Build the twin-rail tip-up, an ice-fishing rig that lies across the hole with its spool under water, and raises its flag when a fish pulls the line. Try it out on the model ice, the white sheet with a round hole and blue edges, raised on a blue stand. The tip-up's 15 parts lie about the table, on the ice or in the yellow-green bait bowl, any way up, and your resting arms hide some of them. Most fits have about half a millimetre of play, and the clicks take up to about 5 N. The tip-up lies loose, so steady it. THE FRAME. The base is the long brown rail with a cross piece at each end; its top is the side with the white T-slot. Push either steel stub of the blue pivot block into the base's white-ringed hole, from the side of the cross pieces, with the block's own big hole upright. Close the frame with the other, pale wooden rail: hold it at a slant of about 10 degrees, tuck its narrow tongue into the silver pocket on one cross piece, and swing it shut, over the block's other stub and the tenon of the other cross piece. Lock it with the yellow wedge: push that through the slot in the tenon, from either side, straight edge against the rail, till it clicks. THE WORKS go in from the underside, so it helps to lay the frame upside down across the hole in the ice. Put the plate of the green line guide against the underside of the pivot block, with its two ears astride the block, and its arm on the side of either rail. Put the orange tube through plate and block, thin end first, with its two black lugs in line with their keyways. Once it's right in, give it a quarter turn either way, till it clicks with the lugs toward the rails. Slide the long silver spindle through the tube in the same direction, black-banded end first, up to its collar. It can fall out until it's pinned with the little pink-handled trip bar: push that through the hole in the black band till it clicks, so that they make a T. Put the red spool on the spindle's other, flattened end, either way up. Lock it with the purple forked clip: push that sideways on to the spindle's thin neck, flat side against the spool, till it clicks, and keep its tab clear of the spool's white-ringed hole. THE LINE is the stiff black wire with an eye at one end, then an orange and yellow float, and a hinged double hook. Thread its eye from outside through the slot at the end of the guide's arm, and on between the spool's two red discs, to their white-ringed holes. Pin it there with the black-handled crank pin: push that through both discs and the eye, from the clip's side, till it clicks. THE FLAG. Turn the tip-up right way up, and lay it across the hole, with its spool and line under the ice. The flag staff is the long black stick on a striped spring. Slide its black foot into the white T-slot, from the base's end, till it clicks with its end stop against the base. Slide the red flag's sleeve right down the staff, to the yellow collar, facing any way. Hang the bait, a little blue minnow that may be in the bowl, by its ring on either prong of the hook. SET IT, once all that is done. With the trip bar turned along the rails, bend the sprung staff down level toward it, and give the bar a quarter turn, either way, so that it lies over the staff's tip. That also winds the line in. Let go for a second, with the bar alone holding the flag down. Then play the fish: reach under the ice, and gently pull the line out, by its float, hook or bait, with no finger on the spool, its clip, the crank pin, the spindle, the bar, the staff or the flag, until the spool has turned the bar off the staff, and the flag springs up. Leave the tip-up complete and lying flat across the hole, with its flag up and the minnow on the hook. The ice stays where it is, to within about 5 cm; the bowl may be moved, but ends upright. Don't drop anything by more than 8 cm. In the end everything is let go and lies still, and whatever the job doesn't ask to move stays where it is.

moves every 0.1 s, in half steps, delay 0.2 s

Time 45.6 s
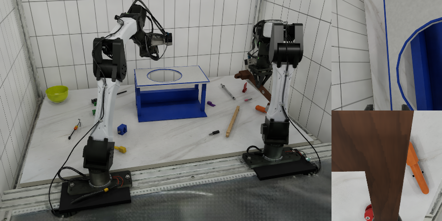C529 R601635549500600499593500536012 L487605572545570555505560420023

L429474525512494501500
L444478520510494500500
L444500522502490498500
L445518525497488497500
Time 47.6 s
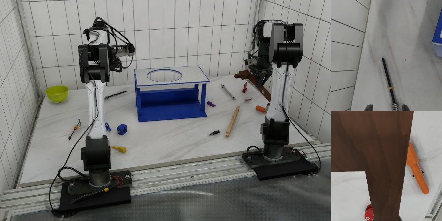C529 R601635549500600499593500536012 L442629583528579554541541419023

L439566505482474488500
L452556504486478489500
L447560500484476488500
L448562496484476488500
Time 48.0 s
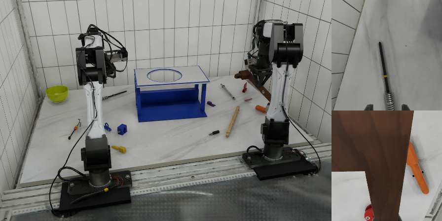C529 R601635549500600499593500536012 L436636583526581552549535420023

L442572495482474488500
L454564496484478490500
L458562495484480490500
L464552496488482491500
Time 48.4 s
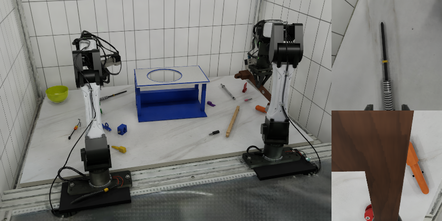C529 R601635549500600499593500536012 L427644582524584549560527425024

L466546495488482491500
L464544494489482493500
L472536496491486494500
L476534497491488494500
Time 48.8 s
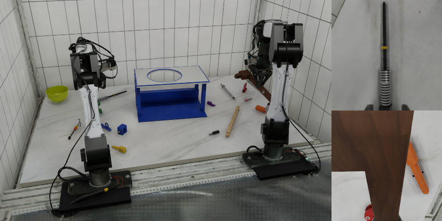C529 R601635549500600499593500536012 L423649581523585547565522427024

L480534498491488494500
L480536496491488494500
L479532495491488496500
L479532495493490496500
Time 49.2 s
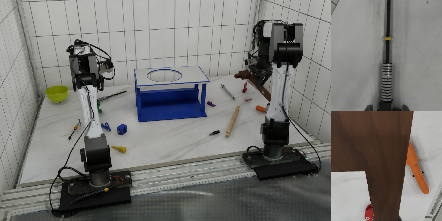C529 R601635549500600499593500536012 L420652581523586546568519430024

L479534493491490496500
L481534494493490496500
L485530495493492496500
L488528497493492496500
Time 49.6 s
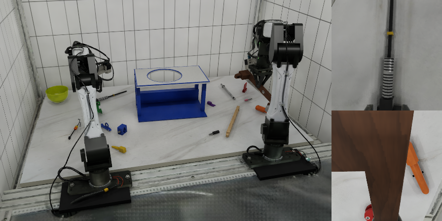C529 R601635549500600499593500536012 L418653580522586545570518431024

L490526498495494497500
L492526498495494497500
L492522498495494497500
L490522498495494497500
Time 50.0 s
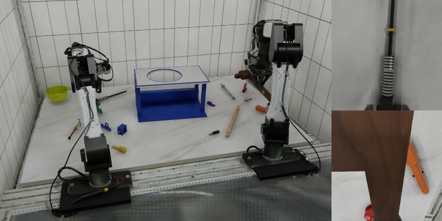C529 R601635549500600499593500536012 L418654580522587545571517431024

L490520498495494497500
L492522498495494497500
L492520498495494497500
L492520498497494497500
L492520498496494499500
L492520498496496499500
L492518498496496499500
L492516498496496499500
L492516500496496499500
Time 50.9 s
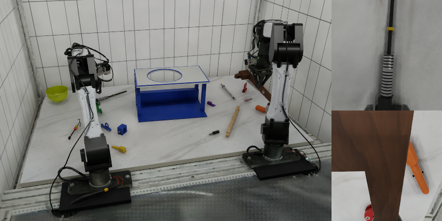C529 R601635549500600499593500536012 L418654580522587544571516432024

L492516500496496499500
L492516498496496499500
L492518498496496499500
L492518498497496497500
L492518498496496499500
L492518498496496499500
L492518498496496499500
L492518498496496499500
L492518498496496499500
L492518498497496497500
L492516498497496497500
L494510499
L498504502
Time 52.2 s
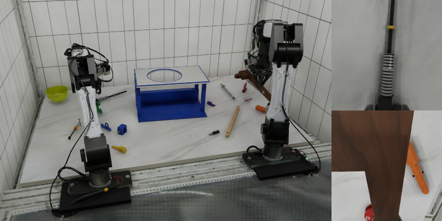C529 R601635549500600499593500536012 L417656579522587543572515432024

hold
hold
L503508507
L504516511
L505522513
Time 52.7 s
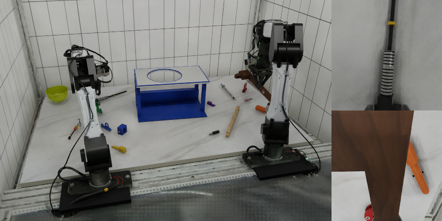C529 R601635549500600499593500536012 L416656579522587543572515433024

L507520516
L508514518
L508508520
L508506520
